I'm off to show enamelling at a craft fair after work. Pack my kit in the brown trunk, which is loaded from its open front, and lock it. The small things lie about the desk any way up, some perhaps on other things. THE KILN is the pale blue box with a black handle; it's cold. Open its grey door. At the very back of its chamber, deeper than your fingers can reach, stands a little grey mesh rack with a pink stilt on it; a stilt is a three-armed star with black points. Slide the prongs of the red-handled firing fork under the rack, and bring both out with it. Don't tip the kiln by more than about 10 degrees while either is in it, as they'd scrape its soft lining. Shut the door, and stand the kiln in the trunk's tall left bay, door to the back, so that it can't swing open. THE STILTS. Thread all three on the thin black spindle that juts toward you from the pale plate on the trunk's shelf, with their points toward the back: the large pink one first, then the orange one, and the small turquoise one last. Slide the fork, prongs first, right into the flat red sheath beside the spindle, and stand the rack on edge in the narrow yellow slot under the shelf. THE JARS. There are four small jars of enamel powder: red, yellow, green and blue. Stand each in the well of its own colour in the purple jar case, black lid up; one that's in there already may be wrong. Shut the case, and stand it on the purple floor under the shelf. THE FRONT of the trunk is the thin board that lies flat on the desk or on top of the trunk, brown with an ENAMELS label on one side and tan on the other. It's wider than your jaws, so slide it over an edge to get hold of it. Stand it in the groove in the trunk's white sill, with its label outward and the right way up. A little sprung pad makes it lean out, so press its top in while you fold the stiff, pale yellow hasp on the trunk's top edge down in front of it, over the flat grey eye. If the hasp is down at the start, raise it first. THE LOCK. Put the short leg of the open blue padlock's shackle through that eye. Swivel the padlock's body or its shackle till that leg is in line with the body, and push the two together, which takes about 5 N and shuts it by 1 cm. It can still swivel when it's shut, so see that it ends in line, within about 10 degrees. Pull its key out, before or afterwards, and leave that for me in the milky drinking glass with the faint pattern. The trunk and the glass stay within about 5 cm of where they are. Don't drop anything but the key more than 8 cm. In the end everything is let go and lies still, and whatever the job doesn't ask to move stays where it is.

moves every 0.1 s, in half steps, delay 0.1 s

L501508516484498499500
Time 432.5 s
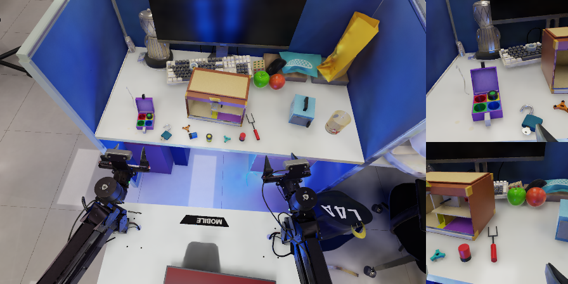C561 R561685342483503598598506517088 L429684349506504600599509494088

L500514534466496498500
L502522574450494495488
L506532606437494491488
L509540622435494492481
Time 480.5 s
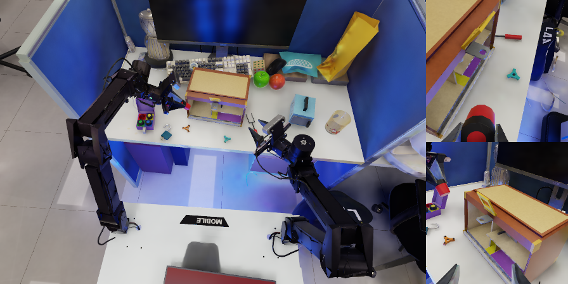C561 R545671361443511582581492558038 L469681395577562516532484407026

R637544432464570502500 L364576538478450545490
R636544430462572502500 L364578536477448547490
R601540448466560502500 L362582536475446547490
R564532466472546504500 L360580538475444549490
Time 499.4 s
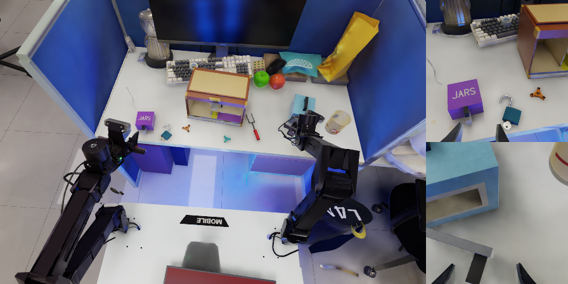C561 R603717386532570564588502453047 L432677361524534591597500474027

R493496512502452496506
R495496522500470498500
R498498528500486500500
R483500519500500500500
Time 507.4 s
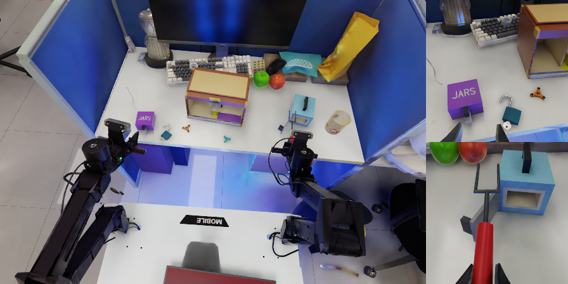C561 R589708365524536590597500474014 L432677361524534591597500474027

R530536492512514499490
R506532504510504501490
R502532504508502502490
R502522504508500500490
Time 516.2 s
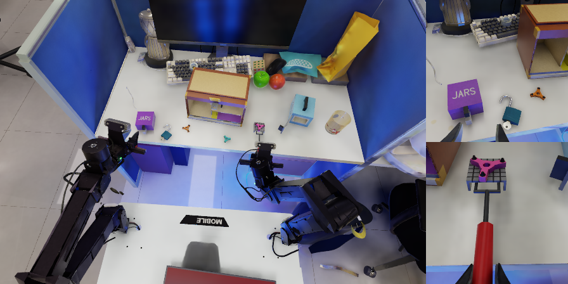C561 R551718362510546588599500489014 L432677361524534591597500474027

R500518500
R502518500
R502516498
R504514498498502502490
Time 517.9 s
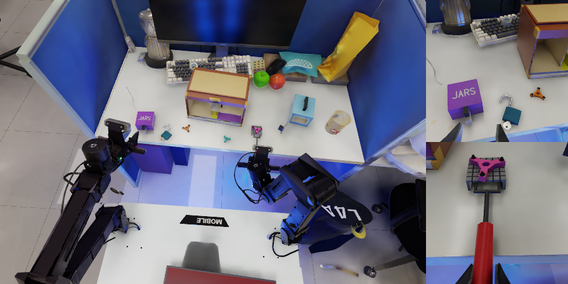C561 R551724362509546588599501489014 L432677361524534591597500474027

hold
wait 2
R497502484
R496502470
R495498450
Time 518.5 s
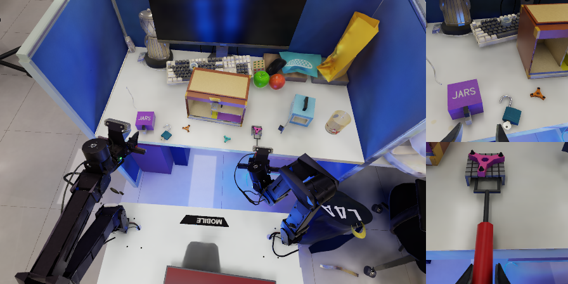C561 R550725359509546588599501490014 L432677361524534591597500474027

R497498438500502500490
R480474435
R464450436498506498490
R434442468498510496490
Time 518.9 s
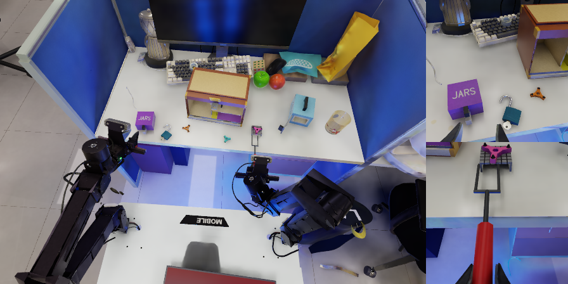C561 R544718348506545589600504491014 L432677361524534591597500474027

R416448499496514492490
R406446533500514494490
R411444551500512494490
R440456569502510494490
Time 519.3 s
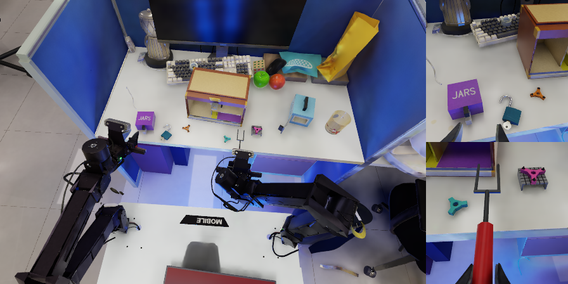C561 R524707353512546588599503485014 L432677361524534591597500474027

R464466580502508496490
R494484570500504494490
R503492556
R513498551
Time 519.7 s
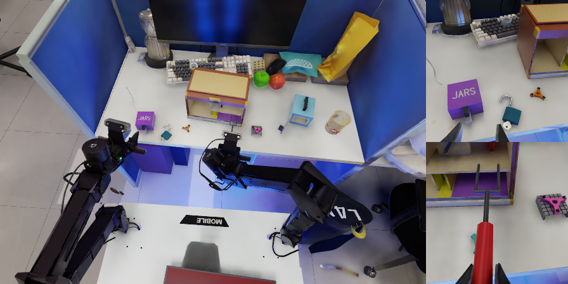C561 R520703366516545588598502481014 L432677361524534591597500474027

R513496555
R513494555
R511494551
R508494542
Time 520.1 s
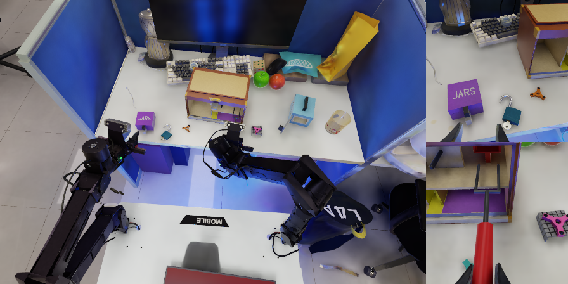C561 R524704377517545588598502480014 L432677361524534591597500474027

R504494532
R499494522
R497496516
R498496508
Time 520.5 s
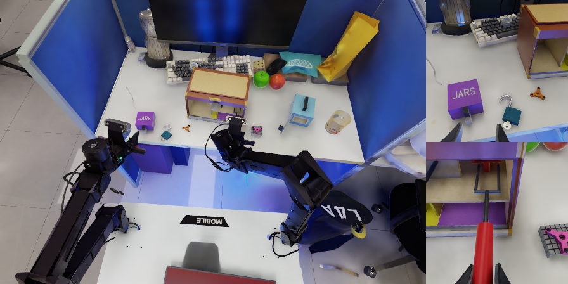C561 R525703381516545588598502481014 L432677361524534591597500474027

R498496504
R498494504
R498494502
R498494502
R498494502
R498496502
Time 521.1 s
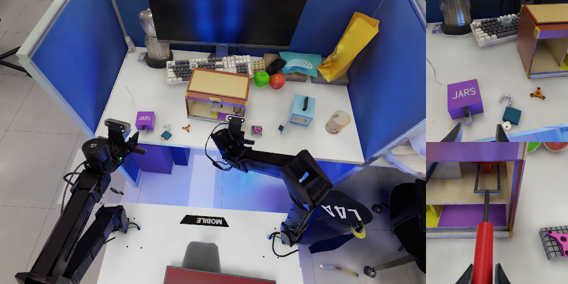C561 R525703382516545588598501481014 L432677361524534591597500474027

hold
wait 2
R498498502
R498500504502500500490
R500502508
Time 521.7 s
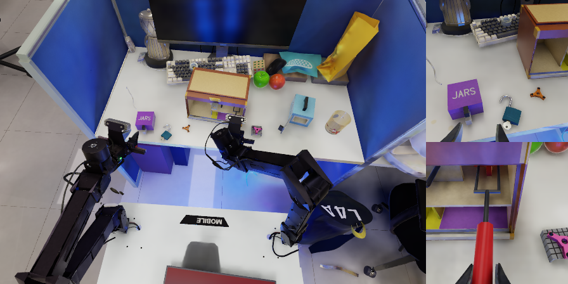C561 R524703382516545588598502482014 L432677361524534591597500474028

R503502510
R505502514
R503502516
R501502516
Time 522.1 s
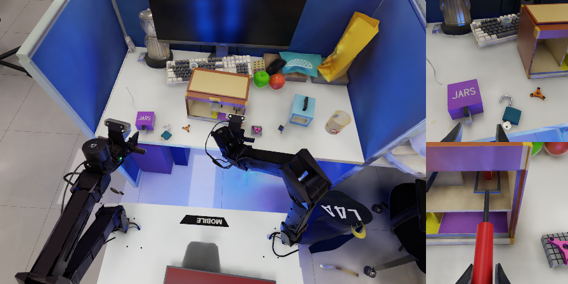C561 R525703384516544588598502481014 L432677361524534591597500474028

R501502510
R501502510
R501502514
R501502512
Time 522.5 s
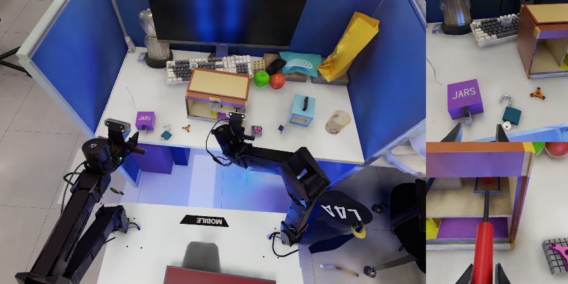C561 R525703387516544588598501481014 L432677361524534591597500474028

R500502506
hold
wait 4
R503500510
R503500520
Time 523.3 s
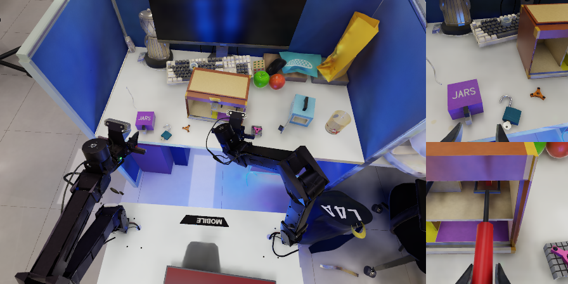C561 R525703388516544588598501482014 L432677361524534591597500474028

R506498534
R506498544
R509500548
R508500544
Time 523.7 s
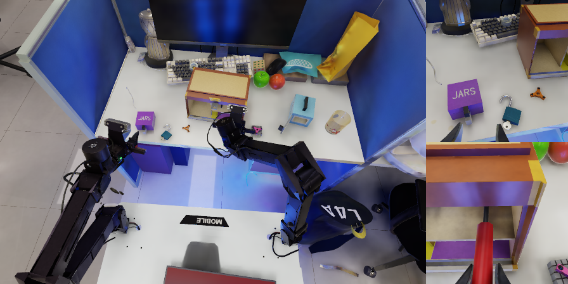C561 R527703396516544588598502481014 L432677361524534591597500474028

R504500528
R503500524
R503500524
R505500524
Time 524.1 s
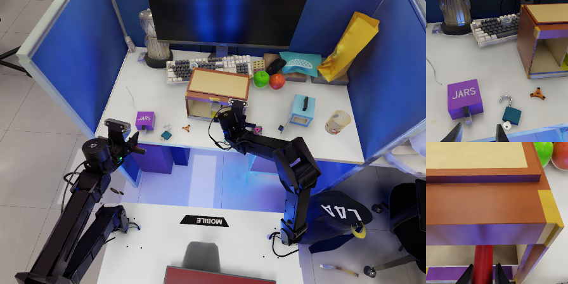C561 R528703402516544588598502481014 L432677361524534591597500474028

R505500520
R503502516
R503502514
R503502512
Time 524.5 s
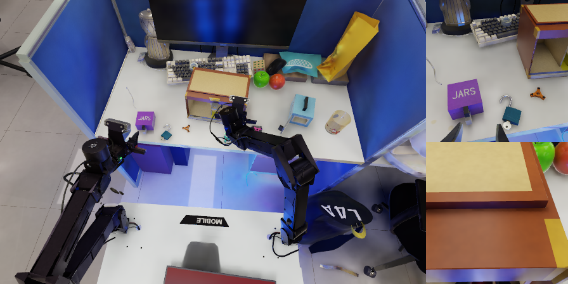C561 R529703405516544588598502481014 L432677361524534591597500474028

R503502510
R500502508
R500502506
R500502504
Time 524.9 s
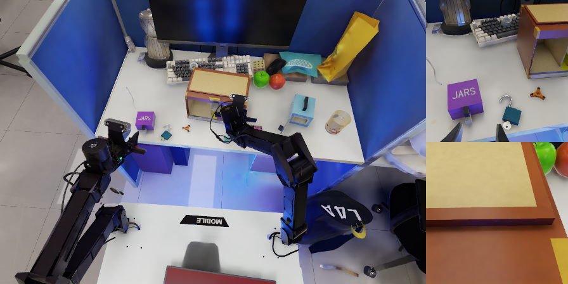C561 R529703407516544588598502481014 L432677361524534591597500474028

hold
R500504498500500498514
R500502498500500498510
R502502498500500500507
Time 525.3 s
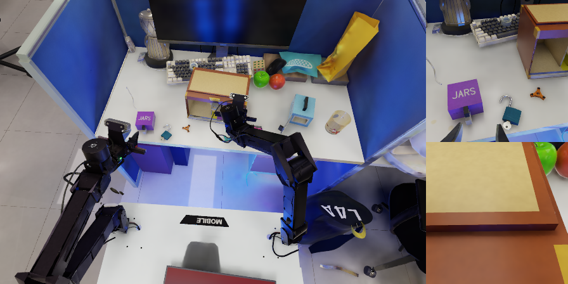C561 R529703408516544588598502482023 L432677361524534591597500474028

R502502498
hold
hold
hold
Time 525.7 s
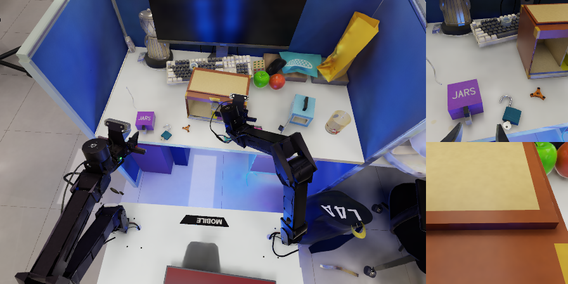C561 R529703407516544588598501482023 L432677361524534591597500474028

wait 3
R497490482
R494482464
R493468440496510506500
R496462424491520515500
R514478431479542527500
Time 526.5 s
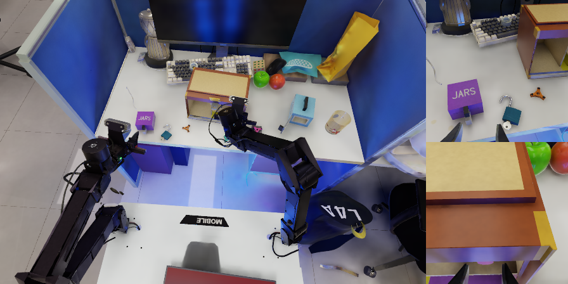C561 R527697398518546587597505477023 L432677361524534591597500474028

R533496444472558538500
R550512453468566544506
R556522457466568546506
R556532465464568546508
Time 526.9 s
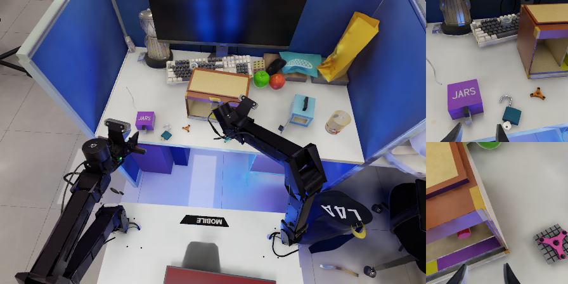C561 R533695391532566568578523441028 L432677361524534591597500474028

R552534465464568546505
R552534469464566546507
R550534471464566546505
R549536477464566546507
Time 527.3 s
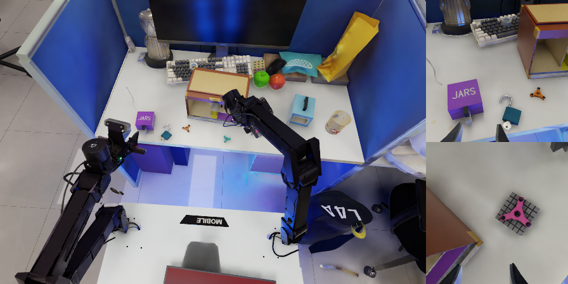C561 R544700388531587539538526411036 L432677361524534591597500474028

R545536480464566546505
R541538490464566546505
R536540498464566546500
R522536503470552538500
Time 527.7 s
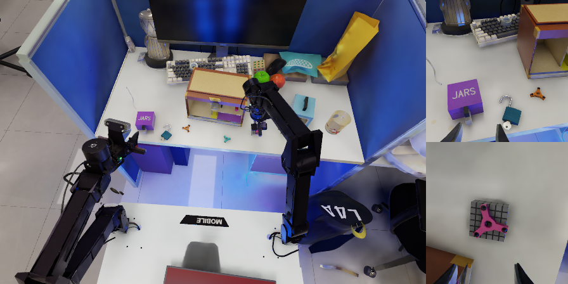C561 R553706390513599511490512401042 L432677361524534591597500474028

R512528501475538527500
R500512496485518515500
R497506488490506507500
R497500486492502502500
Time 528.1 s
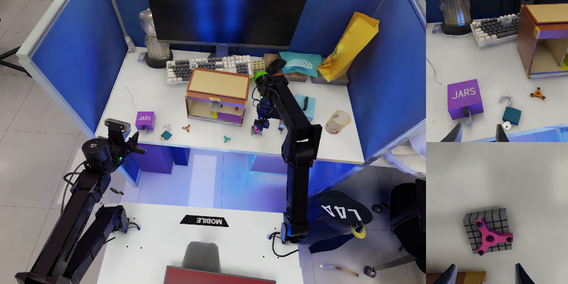C561 R554710392502600502474503403042 L432677361524534591597500474028

R497500488494502500500
R499500488494502500500
R499502488494500500500
R499502490
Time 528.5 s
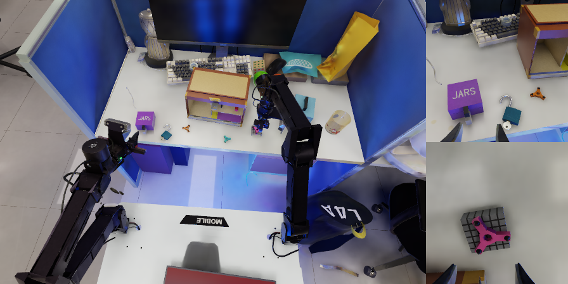C561 R554710391502600501473501404042 L432677361524534591597500474028

R500502496
hold
hold
hold
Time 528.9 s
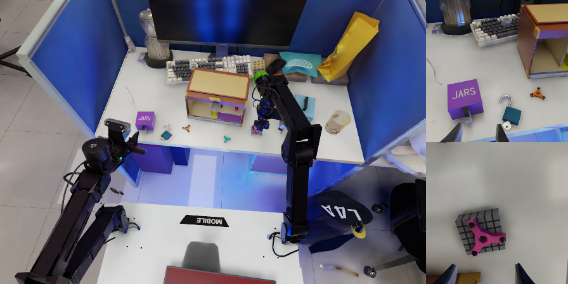C561 R554710390502600499473500404042 L432677361524534591597500474028

hold
R498522498
R496544498
R496554500
R494552504
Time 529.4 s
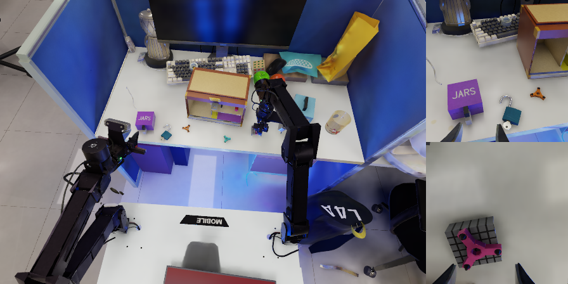C561 R554717389502600498474499404042 L432677361524534591597500474028

R496536504
R498520506
R498506504
R500504502
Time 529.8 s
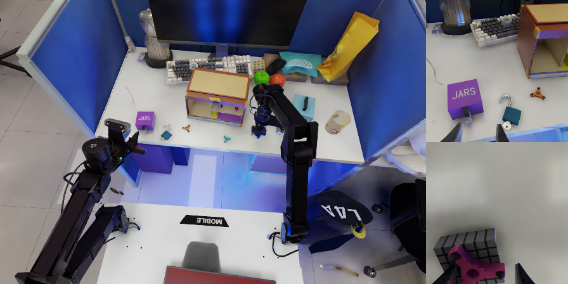C561 R554721390502600499474500403042 L432677361524534591597500474028

hold
hold
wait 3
R500502500500502500479
R500500500500502500479
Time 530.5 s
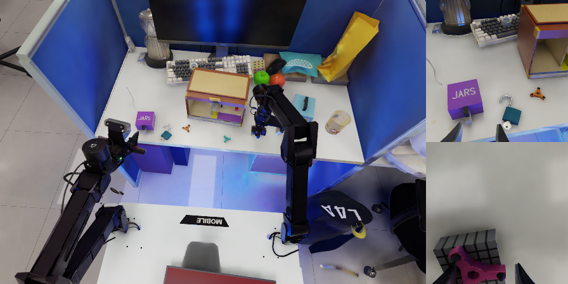C561 R554722390502600499473500404034 L432677361524534591597500474028

R500500500500502500488
R500500500500500500490
R500500500500500500490
R500500500500500500490
